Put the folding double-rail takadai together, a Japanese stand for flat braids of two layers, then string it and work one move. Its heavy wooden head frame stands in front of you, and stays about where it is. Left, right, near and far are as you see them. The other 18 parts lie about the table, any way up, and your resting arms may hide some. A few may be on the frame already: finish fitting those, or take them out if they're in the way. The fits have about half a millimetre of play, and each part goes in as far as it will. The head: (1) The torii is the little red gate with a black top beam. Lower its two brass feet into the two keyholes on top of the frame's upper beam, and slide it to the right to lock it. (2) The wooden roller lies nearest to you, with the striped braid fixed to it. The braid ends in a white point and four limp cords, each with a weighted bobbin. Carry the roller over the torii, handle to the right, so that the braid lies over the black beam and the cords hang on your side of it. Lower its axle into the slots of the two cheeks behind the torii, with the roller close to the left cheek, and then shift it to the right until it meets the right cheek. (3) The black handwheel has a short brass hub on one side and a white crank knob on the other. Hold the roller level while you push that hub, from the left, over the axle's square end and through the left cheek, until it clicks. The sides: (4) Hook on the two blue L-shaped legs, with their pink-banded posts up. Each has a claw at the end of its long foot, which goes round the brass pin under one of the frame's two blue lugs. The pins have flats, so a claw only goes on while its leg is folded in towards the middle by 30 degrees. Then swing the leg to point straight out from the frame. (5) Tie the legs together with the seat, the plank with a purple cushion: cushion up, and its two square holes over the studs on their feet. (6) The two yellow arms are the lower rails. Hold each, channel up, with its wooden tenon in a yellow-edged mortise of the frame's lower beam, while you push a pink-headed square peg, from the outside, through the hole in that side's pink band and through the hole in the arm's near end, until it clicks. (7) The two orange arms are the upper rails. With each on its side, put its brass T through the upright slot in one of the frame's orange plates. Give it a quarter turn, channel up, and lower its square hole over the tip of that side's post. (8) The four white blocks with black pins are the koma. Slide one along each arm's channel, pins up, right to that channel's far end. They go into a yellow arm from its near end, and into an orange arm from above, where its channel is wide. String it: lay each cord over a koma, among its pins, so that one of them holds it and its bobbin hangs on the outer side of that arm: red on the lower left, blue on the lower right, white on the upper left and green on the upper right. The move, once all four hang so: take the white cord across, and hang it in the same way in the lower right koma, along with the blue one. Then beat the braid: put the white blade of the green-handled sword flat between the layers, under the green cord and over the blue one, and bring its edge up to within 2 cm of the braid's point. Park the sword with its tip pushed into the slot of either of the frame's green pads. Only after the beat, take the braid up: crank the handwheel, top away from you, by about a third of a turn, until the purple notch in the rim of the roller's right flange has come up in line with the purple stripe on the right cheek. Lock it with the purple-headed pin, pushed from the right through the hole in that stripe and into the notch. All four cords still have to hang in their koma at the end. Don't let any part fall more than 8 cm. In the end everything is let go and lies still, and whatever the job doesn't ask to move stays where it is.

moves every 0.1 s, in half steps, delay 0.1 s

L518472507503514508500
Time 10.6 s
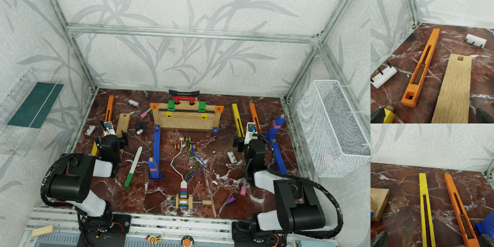C555 R572709387512528595599490490092 L412722392470535589595507530092

L538442513507526516500
L554418520511538523500
L565404525514546525500
L569410529513548530500
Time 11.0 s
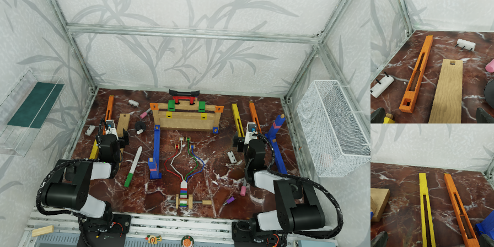C555 R572709387512528595599490490092 L417714393479530593597513518092

L572416529511550531500
L575424527511550531500
L575426527513552530500
L576428525513552530500
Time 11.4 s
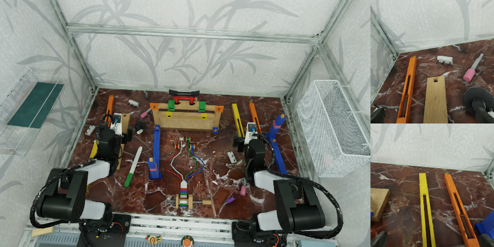C555 R572709387512528595599490490092 L426704397497524597597526497092

L576426525516552530500
L576428522516552530500
L578428521519552530500
L578432521519554530460
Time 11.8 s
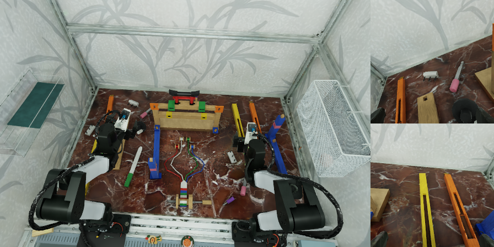C555 R572709387512528595599490490092 L436697400516522596589539476092

L578436518519554530460
L578446518517554528460
L578454518516554530460
L576462517513552530460
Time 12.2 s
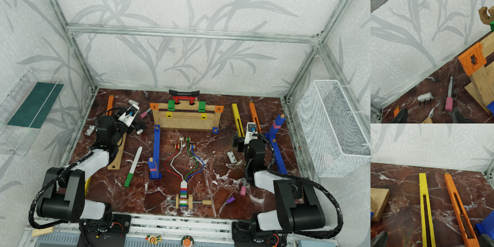C555 R572709387512528595599490490092 L445690404536518591575552460026

L575462515516552530475
L576464514516554530492
L576468511514554528500
L575474510514554528500
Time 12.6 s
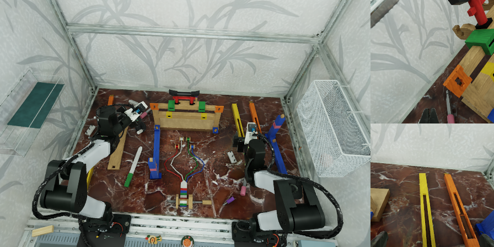C555 R572709387512528595599490490092 L455685407554520582556564448000

L575478507513552527500
L571486505513550527500
L569490504511548525500
L562496503510546524500
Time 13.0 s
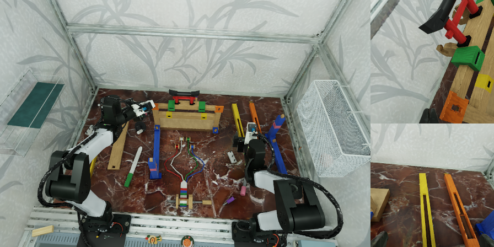C555 R572709387512528595599490490092 L464683410568524570535573441000

L561500501510546524500
L557504500510544521500
L555510498509542520500
L557514500507540518500
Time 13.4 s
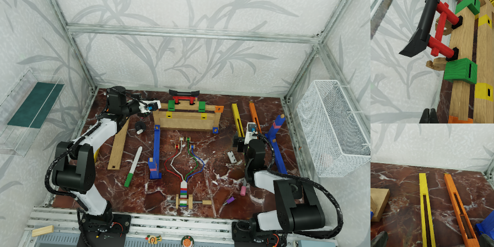C555 R572709387512528595599490490092 L472684413577529557515579440000

L557514500507538518500
L544508496504530513500
L538506493501522507500
L535504493500516503500
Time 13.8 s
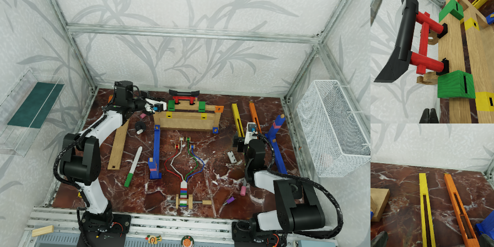C555 R572709387512528595599490490092 L478687414581534548500581441000

L537500497500512500500
L530498498501510499500
L525494500501506499500
L521492504
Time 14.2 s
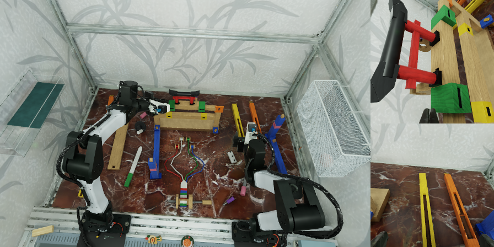C555 R572709387512528595599490490092 L482688413582536545497580441000

L524490507
L520490508
L518490510
L516488510
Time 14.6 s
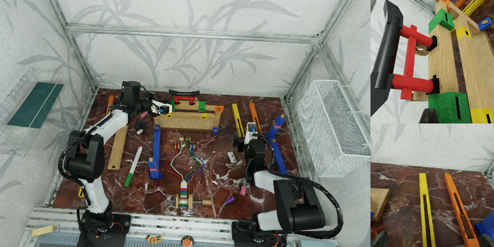C555 R572709387512528595599490490092 L484689413582536544496580440000

L516486510
L513484510
L510484510
L509482508
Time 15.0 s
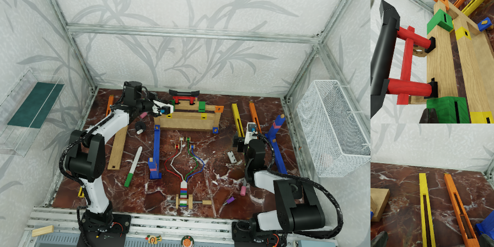C555 R572709387512528595599490490092 L485690413582537543496580440000

L509484508
L509484508
L509482508
L509482508
L509482508
L509482508
L509484508
L507486507
L506490503
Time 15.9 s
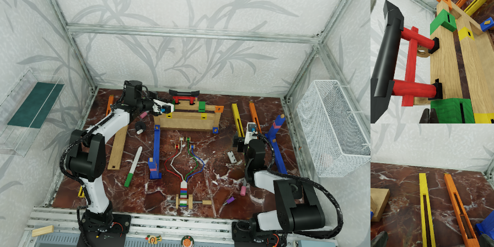C555 R572709387512528595599490490092 L486688414582536544497581441000

L504494501
L504494501
L503494503
L503494503
L503494503
L501494501
L501494501
L501494501
L501494501
L501494501
L501494501
L503494500
L503496500
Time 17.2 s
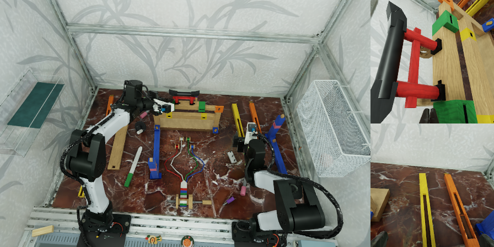C555 R572709387512528595599490490092 L486688414583535544497581442000

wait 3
L507500499
L513500499
L516498499
L517498500
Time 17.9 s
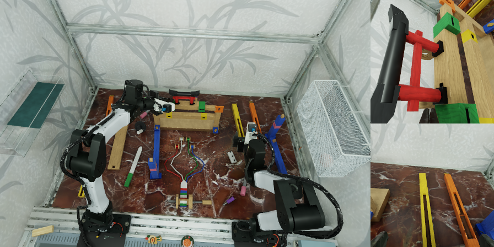C555 R572709387512528595599490490092 L488687414583534543497581442000

L516498501
L514500503
L517500503
L517500503
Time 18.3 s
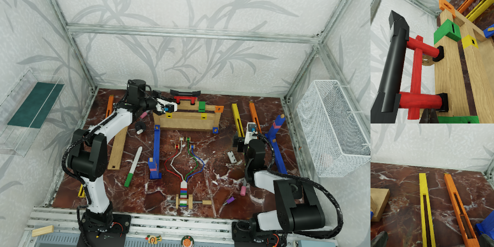C555 R572709387512528595599490490092 L491687414584534543497581442000

L511500503
L504500504
L503502503
L503502503
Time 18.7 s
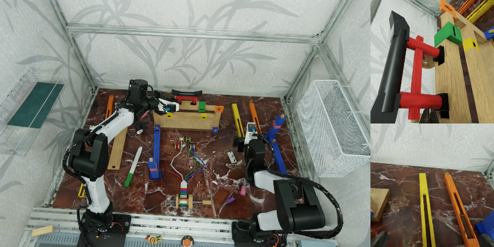C555 R572709387512528595599490490092 L492687414583534543497581441000

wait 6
L476496496
L449492489
L436484465494496506540
L428478437490496510540
L446474432492498509540
